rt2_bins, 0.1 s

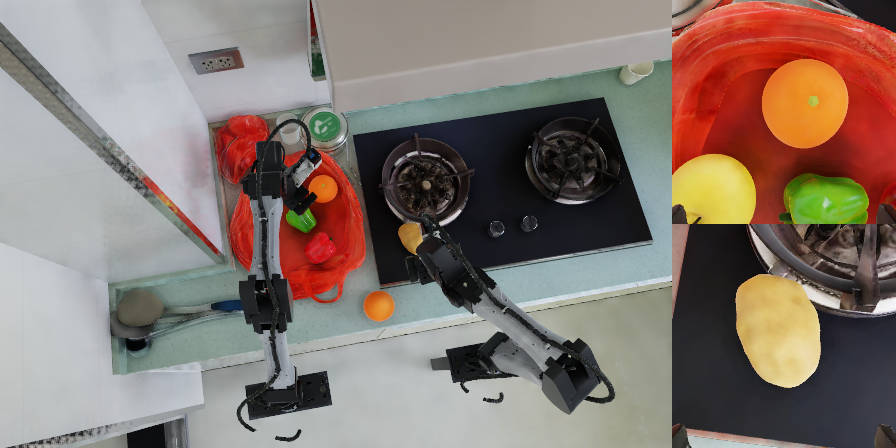R 270 -141 101, 52 5 -85, 11 -99 1, 93. L 495 145 122, 26 -35 -90, -82 -57 -2, 93. Camera 32 111 1350, 28 -3 -96, -17 -99 -2

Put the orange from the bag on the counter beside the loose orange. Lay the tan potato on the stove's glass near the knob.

0 128 128 128 128 128 128 0 129 127 126 127 128 127 0
